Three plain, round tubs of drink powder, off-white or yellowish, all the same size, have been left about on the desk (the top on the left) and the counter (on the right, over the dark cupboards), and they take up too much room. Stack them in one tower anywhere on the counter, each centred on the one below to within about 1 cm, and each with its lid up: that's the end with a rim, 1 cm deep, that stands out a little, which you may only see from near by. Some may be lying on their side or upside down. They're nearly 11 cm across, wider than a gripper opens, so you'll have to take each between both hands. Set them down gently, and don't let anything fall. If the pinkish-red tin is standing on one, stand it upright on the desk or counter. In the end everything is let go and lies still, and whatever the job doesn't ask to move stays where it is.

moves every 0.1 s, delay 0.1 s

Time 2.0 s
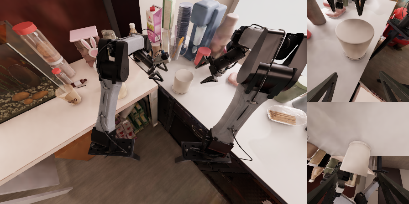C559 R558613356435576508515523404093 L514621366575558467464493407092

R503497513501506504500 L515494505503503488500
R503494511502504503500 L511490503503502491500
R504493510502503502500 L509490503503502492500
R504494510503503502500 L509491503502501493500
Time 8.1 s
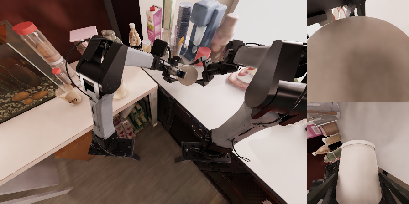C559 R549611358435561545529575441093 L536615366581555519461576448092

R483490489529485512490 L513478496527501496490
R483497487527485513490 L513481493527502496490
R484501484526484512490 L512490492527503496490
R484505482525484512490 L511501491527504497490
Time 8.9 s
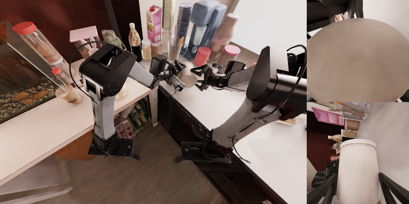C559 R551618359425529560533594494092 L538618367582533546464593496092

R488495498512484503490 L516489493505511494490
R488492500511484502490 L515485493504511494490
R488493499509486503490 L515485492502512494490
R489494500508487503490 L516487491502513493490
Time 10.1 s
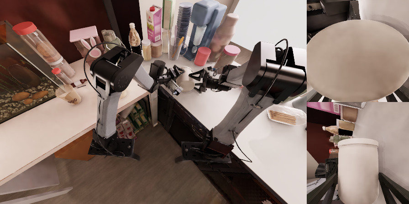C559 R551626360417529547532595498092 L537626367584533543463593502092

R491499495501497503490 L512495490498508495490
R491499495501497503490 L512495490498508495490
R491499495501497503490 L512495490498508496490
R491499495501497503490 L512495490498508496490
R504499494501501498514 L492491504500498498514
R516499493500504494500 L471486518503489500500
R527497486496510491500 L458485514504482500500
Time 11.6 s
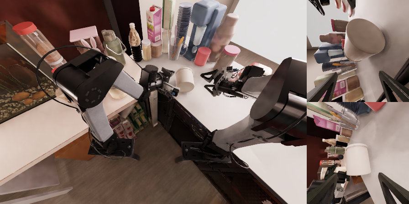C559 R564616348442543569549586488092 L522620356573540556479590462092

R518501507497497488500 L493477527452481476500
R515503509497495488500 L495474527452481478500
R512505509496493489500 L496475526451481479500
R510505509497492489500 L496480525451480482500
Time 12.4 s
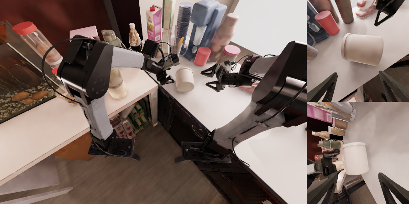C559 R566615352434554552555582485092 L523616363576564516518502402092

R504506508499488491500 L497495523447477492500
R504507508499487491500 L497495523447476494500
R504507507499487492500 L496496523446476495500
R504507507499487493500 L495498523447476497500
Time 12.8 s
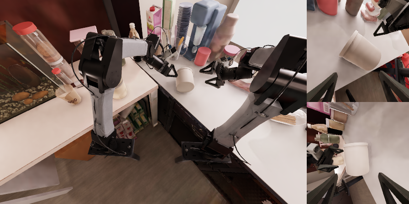C559 R565614355429557541558581489092 L524616366578562492534447422092

R504508506499488493500 L495499523448477498500
R504508505499489494500 L494501522454479500500
R504507503498490494500 L493501521459481501500
R504507501498492495500 L491503519468485502500
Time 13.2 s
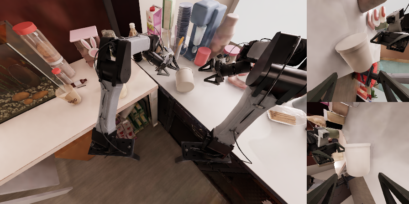C559 R564614358424558530559580493092 L526616368581553474545416469092

R504507500498493495500 L489504518476488503500
R505508499498495496500 L488505516486491503500
R506509498499497495500 L488505515494493502500
R506509497499498495500 L487505514497494502500
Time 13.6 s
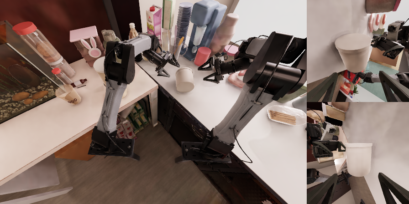C559 R563613359423558525559581495092 L526616369583547469547412493092

R506508497499499495500 L486506513498495503500
R506508497499499495500 L486507513499495503500
R505507497499499496500 L486507513499495503500
R503505497 L488507511499496503500
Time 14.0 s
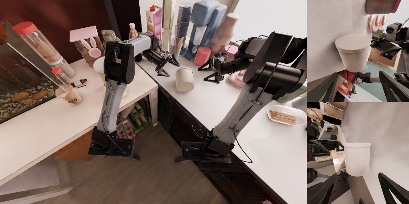C559 R564614359424560523561579495092 L525616370583546469547412496092

R502503498 L493507508500498503500
R502502499 L497506503
L499504500
hold
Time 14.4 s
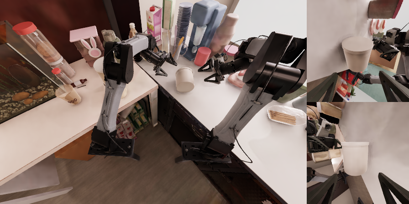C559 R564615358425562522563578495092 L523618372583547472549413498092

hold
hold
hold
hold
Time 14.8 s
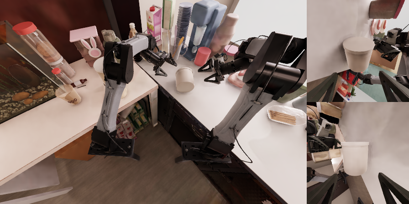C559 R564615358425562522563578495092 L523618373583548472550413498092

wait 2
R493505502502496507500 L508505492496499501500
R487510504503492513500 L514510485493497504500
R481517502497492515500 L522514485498500501500
R478518501493493513500 L531507486506504497500
R471513501493494509500 L534501487504505497500
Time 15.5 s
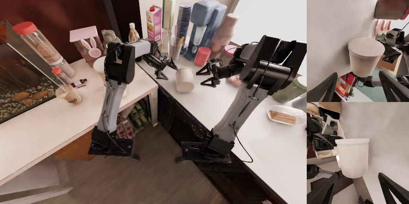C559 R561622357417554514553584492092 L526625371583549472551414499092

R466511502495495506500 L530503483496504500500
R469502503500496504500 L526506483494504501500
R473497501503498503500 L523509485495504500500
R478496496501499503500 L520508487496504499500
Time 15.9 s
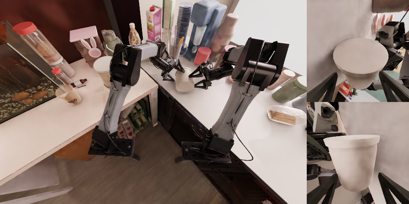C559 R552626357413548506548587493092 L535626368582548468549413495092

R481495492499498501500 L519506488497504499500
R484495491499497499500 L517506489497504499500
R488495493499497498500 L515506488497503500500
R490495494500497498500 L515506488497503500500
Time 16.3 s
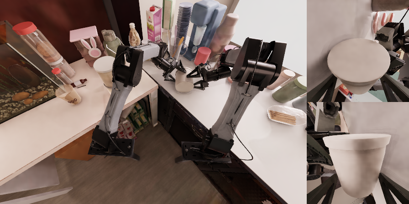C559 R549626357411545508545589493092 L537626367581548467549413494093

R490496495500496498500 L514506488497503500500
R490496495500496498500 L514506488497503500500
R490496495500496498500 L514506488497503500500
R490496495500496498500 L514506488497503500500
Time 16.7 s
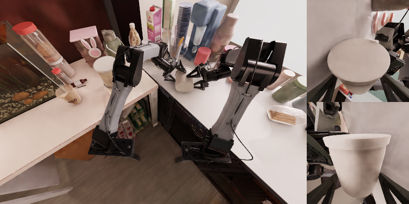C559 R549626357411545508545589492092 L537626368581548467549413494093

R490496495500496498500 L514505488497503500500
R490496495500496498491 L514506488497502500491
R490496495500496498491 L514505488497502500491
R490496495500496498492 L514506487497502500492
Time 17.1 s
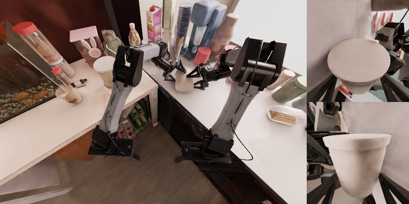C559 R549626357411545508545589492092 L537626368581548467549413494093

R490496495500497498490 L514506487497502500490
R490496495500497498490 L514506487496502500490
R490486497503497499490 L516489491498503497490
R489476498505498500490 L518472495501503493490
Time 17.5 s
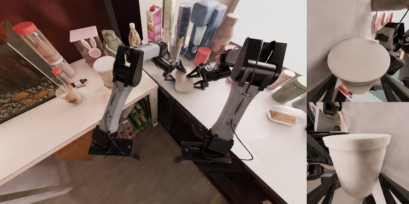C559 R549626357411546508545589492092 L537626368581548467549413494092

R487466498509498501490 L516460494504503493490
R484456497513498503490 L513448493508502493490
R482456498521497503490 L511446492516502493490
R481456500528496503490 L510445492523501493490
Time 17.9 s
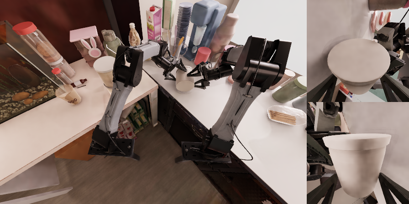C559 R549622357412547510547588494092 L537623368582547467547412492092

R479460501531495504490 L508450492526501493490
R478465501530495505490 L507456491526501493490
R477471501530495505490 L506462491526501494490
R476472501530494505490 L505464491526501494490
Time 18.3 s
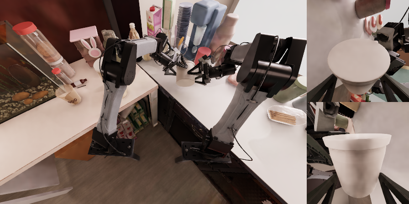C559 R548617359414546521550585517092 L537615369584551481544415469092

R475472501529494506490 L505464492527501494490
R475473501529494506490 L506464493528501493490
R475474501529493506490 L506466492529502493490
R474475500528493506490 L505468490528502494490
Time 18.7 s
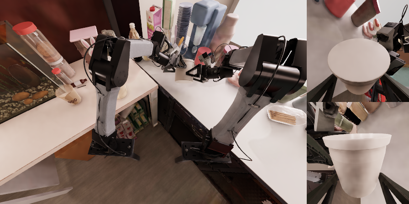C559 R547616361415542532552576540092 L535612370586551496542425448092

R474476501527492505490 L505469490528502494490
R474476501526491505490 L505470490528502494490
R474479502525491504490 L505473491529502494490
R474483502524490503490 L504475490529502494490
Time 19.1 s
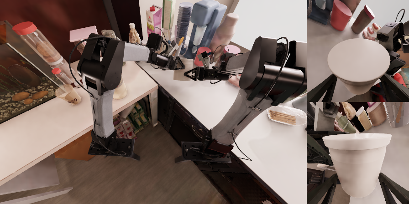C559 R545617364415535540553560560092 L532610372587547511541441431092

R473490500521490503490 L503477491528503494490
R473496500520491503490 L503478492529503495490
R473500501520491502490 L503490493528503496490
R473505500518490502490 L503503494525503498490
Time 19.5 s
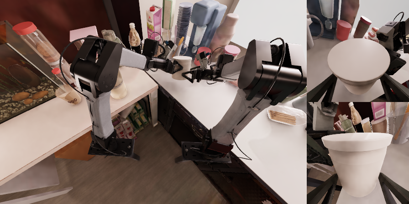C559 R543617369416528547554538575092 L530609374589538525540462417092

R473508502517491501490 L503506494524503498490
R474510503517492501490 L504507496525504498490
R474513503518492500490 L505512494521504497490
R474516502519492499490 L505515492517504495490
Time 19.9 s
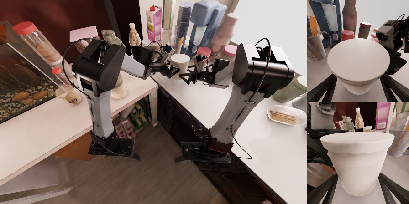C559 R540620373416519552554515583092 L527612376589528536540485410092

R476514499514491500490 L507515489511504493490
R478512497508491500490 L510513487506504492490
R480510496504492501490 L512509487504504492490
R481509497504493501490 L512505488505504492490
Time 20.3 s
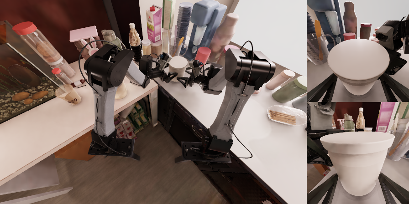C559 R539627376417514554554501584092 L526619377590517540541498409092

R481509496502493501490 L512506488502504495490
R481510495499493502490 L511509488499504497490
R481503496500492502490 L512501488499504497490
R481498497501492501490 L512496489500504497490
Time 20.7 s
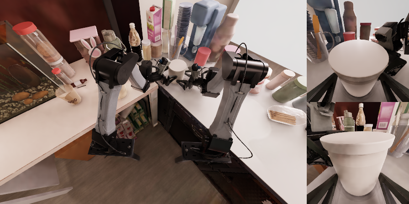C559 R539632375417513554555501584092 L526623377591513540540498409092

R481497497501492501490 L511496489499504498490
R481497496501493501490 L512496488499504498490
R482497496502493501490 L512496488500504498490
R482498496501493501490 L512496488500504498490
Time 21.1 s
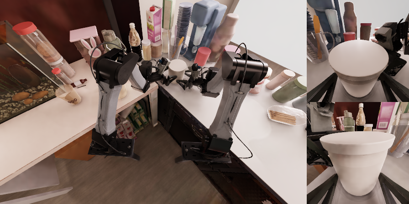C559 R539632376417513554554501584092 L526623377591513540541499409092

R482498496502493501490 L512496488500504498490
R482497496502493501490 L512496488500504498490
R499492497502499500514 L497492493501501499514
R517487499502504500500 L482489498502497499500
R527487491501509500500 L472487489502499500500
R535487484501513500500 L465485481503501499500
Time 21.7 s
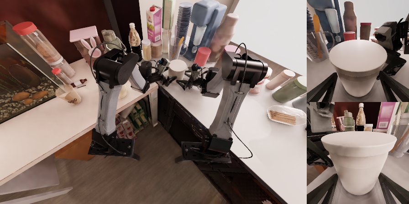C559 R539632375417513554555502584092 L524625376590514541541498409092

R542480474508516495500 L456472481513495506500
R541474469514517490500 L451467481522488513500
R525460471520511484500 L458456472531488523500
R510452476523505481500 L465451467535488530500
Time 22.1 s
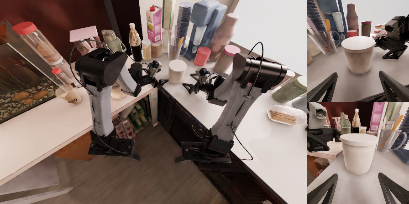C559 R549628364426513566565494575092 L511620369587518547546508412092

R493449483524497480500 L467445464539492534500
R484452486523493481500 L467443464543496536500
R471458490519487484500 L463445463542498535500
R459461492515482488500 L459448463540499533500
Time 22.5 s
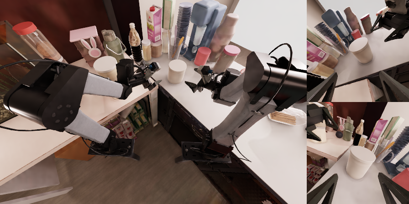C559 R546613358426514566560469574092 L500604356575529560542549423092

R450463497510478492500 L452451465535497528500
R448461503508477495500 L446454467531495524500
R444463505504476497500 L439461471523490519500
R442466505500476499500 L436467474517488515500
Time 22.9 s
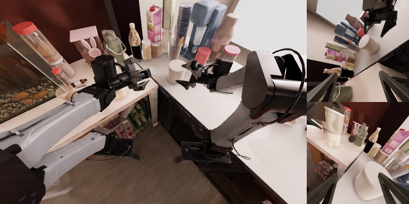C559 R528606357413519545538467586092 L484588343565529571526579444092

R439468506497476500500 L435471478510484510500
R437473507494476500500 L436467480507483507500
R434480507491478499500 L437468482501481501500
R432481507491478498500 L437472483496481497500
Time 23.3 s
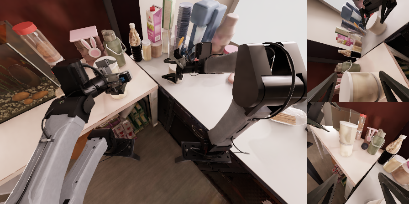C559 R506599358404524517512479597092 L459582336542533585529584454092

R431481507492480496500 L440488488487482485500
R432481508494481495500 L444497493483484476500
R440483507497485495500 L458510500481490467500
R447486508499488496500 L469515505482495463500
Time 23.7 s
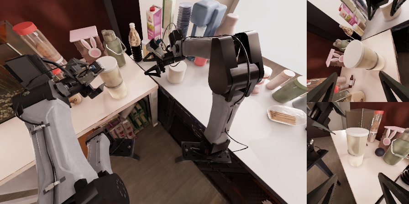C559 R482595359405530488486497599092 L435582332524547585558563449092

R459490507500491496500 L482515507487500464500
R467492507501493497500 L487512509491501468500
R476494506502495498500 L493508507494501475500
R482495504501496498500 L495502507497501480500
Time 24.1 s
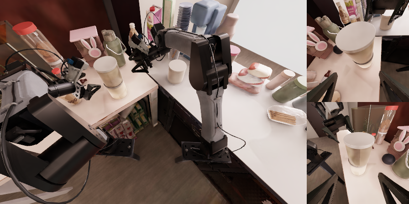C559 R467592359409534475474501597092 L426592334541554573579519442092

R490496504 L498497505501501489500
R495497505 L499493504504500495500
R499498505 L501490502505500499500
R500498504 L501491501504500499500
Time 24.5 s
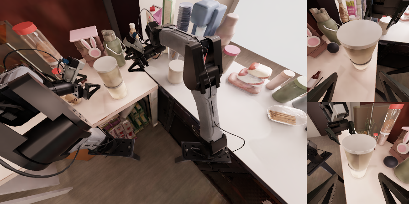C559 R463591359411535472471502596092 L425594335548552570580506441092

R500498504 L500491501504500499500
R500498504 L500491501504500500500
R500499503 L500493501504500500500
R501500502 L501495500
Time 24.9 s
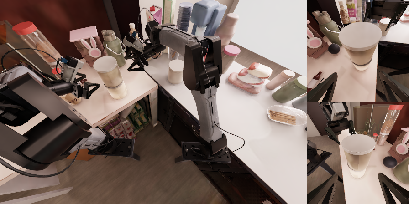C559 R463591360411535473471501596092 L425593336548550572580507441092

R501500502 L502496500
R501500502 L501498499
hold
hold
